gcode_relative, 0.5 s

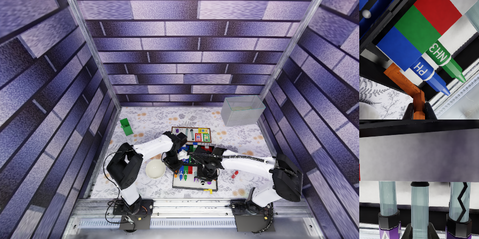R 120 -61 68, -10 16 -98, -16 -98 -14, 16. L 157 88 80, -33 -14 -93, -67 -66 34, 14. Camera -143 68 886, 65 0 -76, 0 -100 0

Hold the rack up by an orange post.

T1 G91 G1 X5.4 Y-1.0 Z-3.9 A0.0 B0.0 C0.0 S0.1
T2 G91 G1 X0.7 Y-1.1 Z0.9 A-0.7 B-0.2 C0.0 S0.0
